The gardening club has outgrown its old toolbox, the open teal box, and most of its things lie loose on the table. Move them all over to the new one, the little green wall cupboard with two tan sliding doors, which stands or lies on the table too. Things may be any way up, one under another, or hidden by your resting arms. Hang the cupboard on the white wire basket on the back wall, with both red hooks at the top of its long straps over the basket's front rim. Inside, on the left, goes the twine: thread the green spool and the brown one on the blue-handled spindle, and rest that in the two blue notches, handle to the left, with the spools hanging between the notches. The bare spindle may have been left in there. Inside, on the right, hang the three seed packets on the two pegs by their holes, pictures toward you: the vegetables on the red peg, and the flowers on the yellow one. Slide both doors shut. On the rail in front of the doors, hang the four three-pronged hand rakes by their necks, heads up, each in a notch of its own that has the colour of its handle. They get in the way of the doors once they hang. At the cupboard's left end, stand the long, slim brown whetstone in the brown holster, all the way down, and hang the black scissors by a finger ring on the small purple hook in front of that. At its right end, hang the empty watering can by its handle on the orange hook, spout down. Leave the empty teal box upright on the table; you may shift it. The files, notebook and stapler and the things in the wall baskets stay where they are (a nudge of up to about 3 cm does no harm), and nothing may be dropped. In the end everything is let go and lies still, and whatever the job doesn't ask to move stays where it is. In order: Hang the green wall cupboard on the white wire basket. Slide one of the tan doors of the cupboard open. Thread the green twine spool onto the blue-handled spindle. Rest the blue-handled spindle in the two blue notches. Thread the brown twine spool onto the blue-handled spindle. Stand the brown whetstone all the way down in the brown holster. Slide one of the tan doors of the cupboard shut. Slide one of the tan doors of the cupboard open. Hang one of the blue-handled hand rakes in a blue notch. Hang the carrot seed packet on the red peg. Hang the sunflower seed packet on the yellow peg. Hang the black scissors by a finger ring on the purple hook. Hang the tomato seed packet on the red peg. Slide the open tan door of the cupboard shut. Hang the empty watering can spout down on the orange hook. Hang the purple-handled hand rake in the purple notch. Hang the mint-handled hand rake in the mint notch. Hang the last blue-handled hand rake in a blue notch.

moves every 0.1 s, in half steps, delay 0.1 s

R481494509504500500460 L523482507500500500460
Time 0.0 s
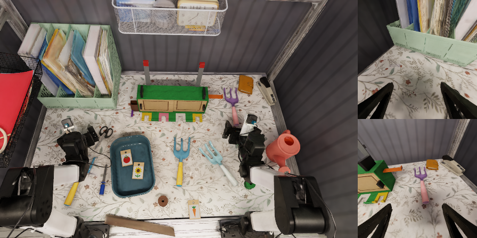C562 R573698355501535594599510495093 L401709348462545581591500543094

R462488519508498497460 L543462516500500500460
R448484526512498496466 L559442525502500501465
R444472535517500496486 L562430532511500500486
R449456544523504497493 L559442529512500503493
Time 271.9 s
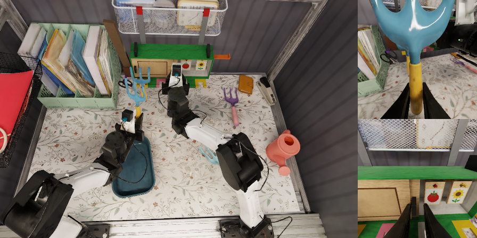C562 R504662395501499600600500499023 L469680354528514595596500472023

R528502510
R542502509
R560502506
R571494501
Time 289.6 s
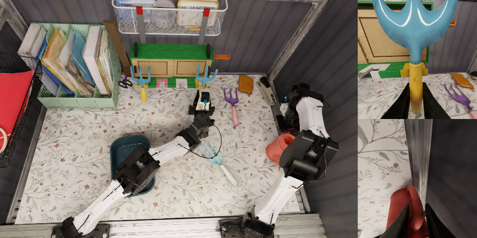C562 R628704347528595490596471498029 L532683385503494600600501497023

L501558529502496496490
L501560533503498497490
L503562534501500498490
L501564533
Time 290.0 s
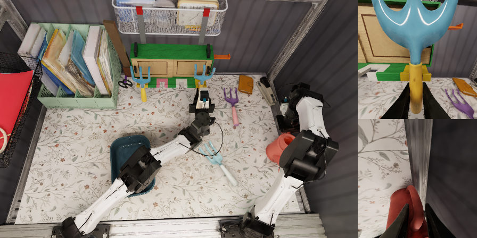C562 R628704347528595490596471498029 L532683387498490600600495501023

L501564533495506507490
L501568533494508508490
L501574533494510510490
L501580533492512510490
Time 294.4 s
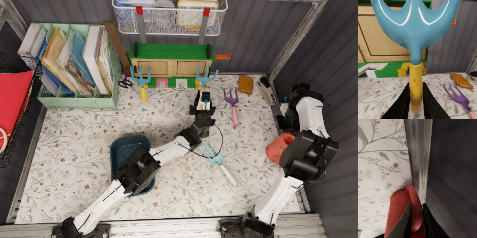C562 R628703347528595490596471498019 L533684385503495600600499497023

L495556543503498497490
L493558549504502500490
L492558551502506505490
L491562548498508510490
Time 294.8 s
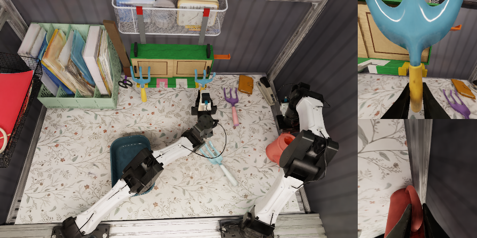C562 R628703347528595490596471498019 L533684386495490599599491504023

L491568548495510513490
L490572546493510517490
L488578545492510520490
L489578543492510520490
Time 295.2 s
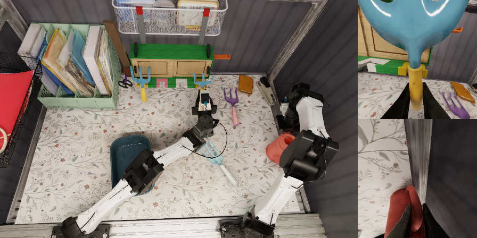C562 R628703347528595490596471498019 L533684386494488599599488504023

L489578543490510520490
L489578543492510520490
L489578543491510522490
L489578543490510520490
L489578543490510520490
L489578543492510520490
L489578543491510522490
L489578543490510520490
L490576530487512525490
L490572520484514528490
L487566510481514531490
L490526492484510522490
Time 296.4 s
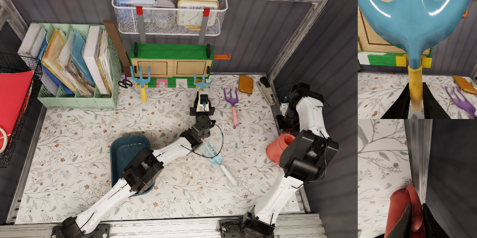C562 R628703347528595490596471498019 L533689388498491600600493501023

L500478480493508512490
L500462478497506507490
L503472482497504507490
L503494482496504509490
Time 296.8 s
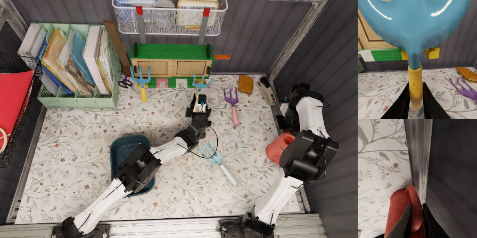C562 R628703347528595490596471498019 L529692387501499600600503499023

L502512484494504510490
L501520483494504510490
L501512481494504510490
L502502484495504507490
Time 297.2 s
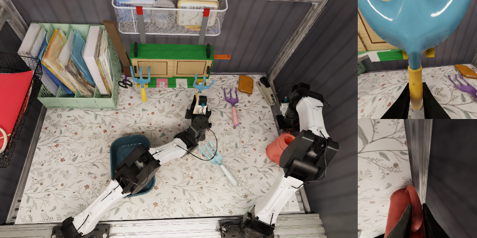C562 R628703347528595490596471498019 L529692383503502600600507497023

L504496491
L503494497
hold
L502506501
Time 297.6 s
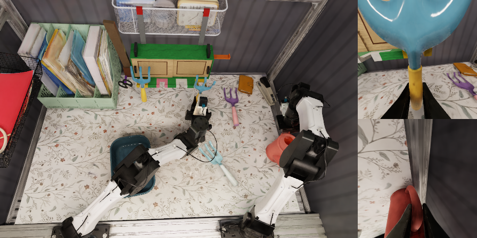C562 R628703347528595490596471498019 L529691382504503600600508496023

L502506501
L502504501
hold
hold
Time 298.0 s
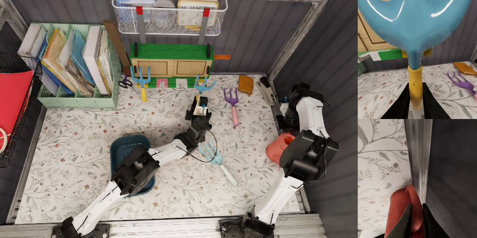C562 R628703347528595490596471498019 L529691382504503600600508496023

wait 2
L504498506503500497490
L511494511506500496490
L508494518507498494490
L505502524507496494490
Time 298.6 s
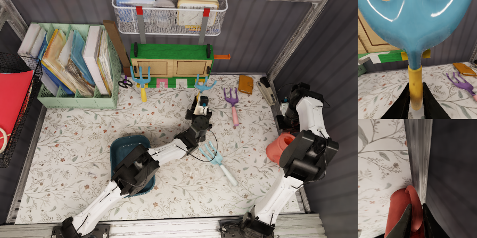C562 R628703347528595490596471498019 L530688382504502600600507495023

L501530524503496497490
L500554520
L500564520497498503490
L498556521499496502490
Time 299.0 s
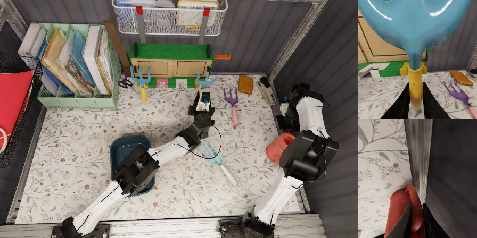C562 R628703347528595490596471498019 L532684384504497600600503496023

L496546524501496498490
L496544526502496496490
L497546529502496494490
L498548532505496493490
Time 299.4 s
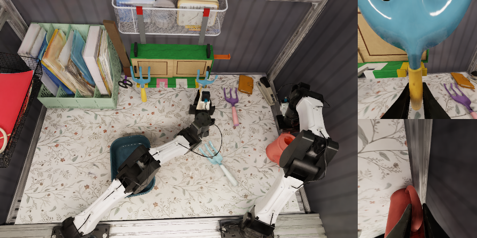C562 R628703347528595490596471498019 L533684386503495600600500497023

L496552535505496493490
L494554541503500497490
L494556541502504501490
L495560539497508507490
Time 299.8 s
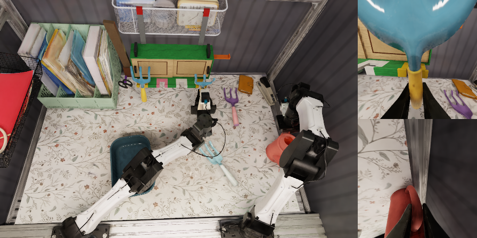C562 R628703347528595490596471498019 L533684387496489599600492503023

L493566538495508511490
L491570537492508514490
L492576536491510516490
L492576536490510518490
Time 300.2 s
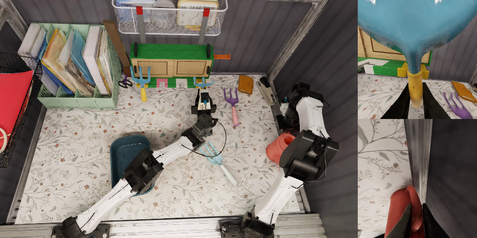C562 R628703347528595490596471498019 L533684388495488599599489503023

L492576536490510518490
L492576536490510518490
L492576534490510518490
L492576534490510518490
L492576534490510518490
L492576536490510518490
L492576534490508518490
L492576534490510518490
L492572520487510521490
L491566505483512525490
L488556493480512528490
L491506479485508520490
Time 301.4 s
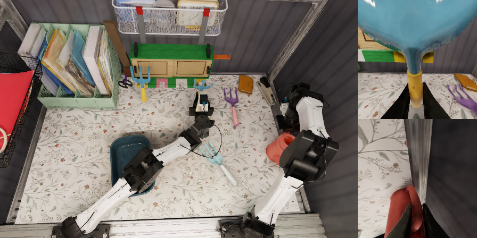C562 R628703347528595490596471498019 L531694388499495600600499501023

L497458481495506507490
L503446482
L504468480500504500490
L503498477496504505490
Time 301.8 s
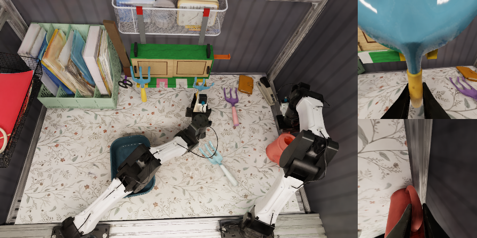C562 R628703347528595490596471498019 L530691386502499600600505498023

L501510477495504507490
L500506478496504505490
L500494480497502503490
L501484487
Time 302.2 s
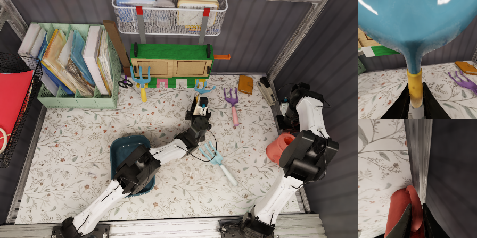C562 R628703347528595490596471498019 L530694383504503600599509496023

L501482492
L500488496
L499496497
L496498498
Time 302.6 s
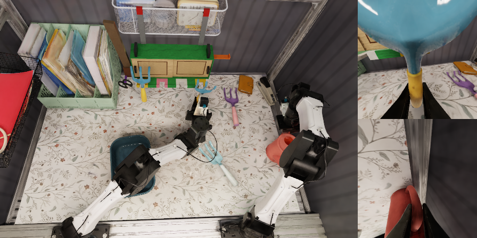C562 R628703347528595490596471498019 L530692382504503600599509495023

L496498498
L498496499
L498494499
L498492499
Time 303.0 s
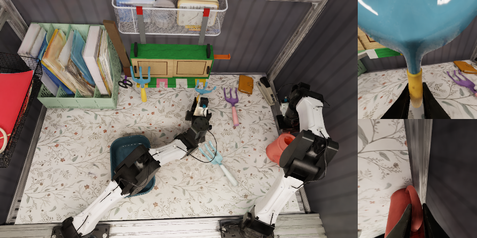C562 R628703347528595490596471498019 L530693382504504600599510495023

L500494500
hold
hold
hold
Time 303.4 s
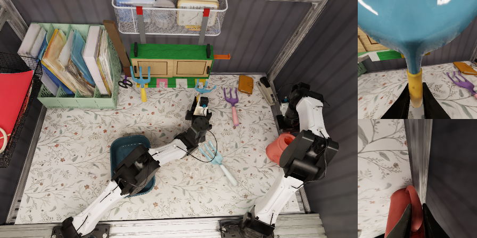C562 R628703347528595490596471498019 L530691382504503600599509495023

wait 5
L502504490487498499490
L503504482477498497490
L503500482477496497490
L500492485478496495490
L495498491476494496490
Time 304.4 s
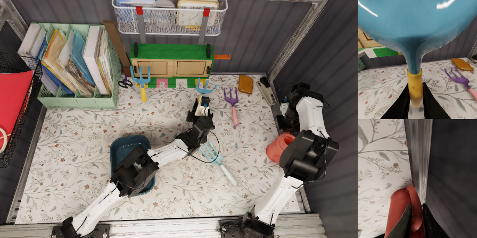C562 R628703347528595490596471498019 L531692379505511599600508494023

L492504503481494499490
L490500513487494499490
L488494519496494498490
L488494523
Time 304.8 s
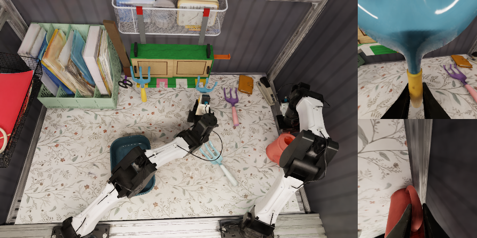C562 R628703347528595490596471498019 L532692379504520598600506495023

L490496518
L491504516
L490512513
L491512511
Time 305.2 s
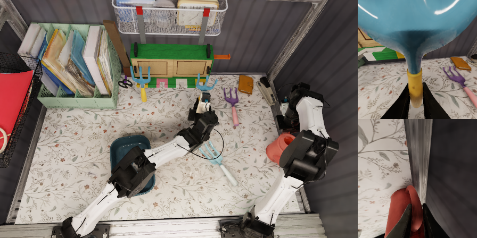C562 R628703347528595490596471498019 L532690379504520598600505495023

L493510512
L493512512
L494512510
L495518507
L497524501
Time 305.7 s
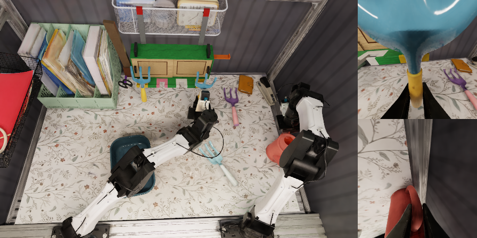C562 R628703347528595490596471498019 L531689381503519598600504496023

L501524498
L501522498
L501516498
L501508498
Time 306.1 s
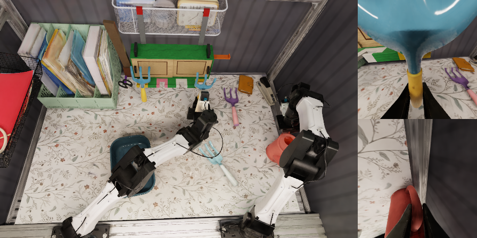C562 R628703347528595490596471498019 L531691381503520598600505496023

hold
hold
hold
R497472503 L498508473484498498490
R494446504503498499490 L494516448469496496490
